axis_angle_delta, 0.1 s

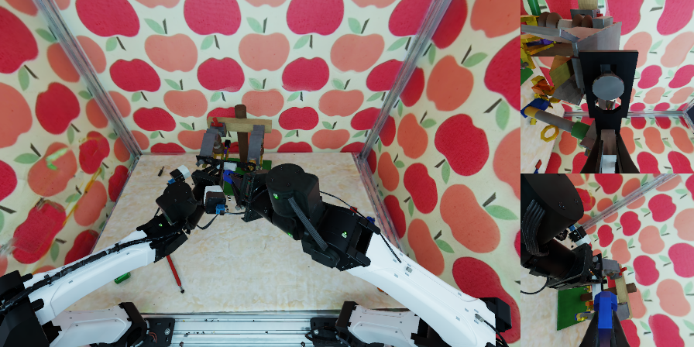R 239 -1 423, 71 66 -26, 50 -21 84, 10. L 362 61 331, 94 -34 1, -1 0 100, 12. Camera -59 -56 798, 65 0 -76, 0 -100 0

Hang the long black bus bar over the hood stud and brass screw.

right position: 0.0 0.0 0.0; gripper: 0.0
left position: 0.2 -0.4 0.0; rotation: 0.08 0.29 0.95 1.8; gripper: 0.0
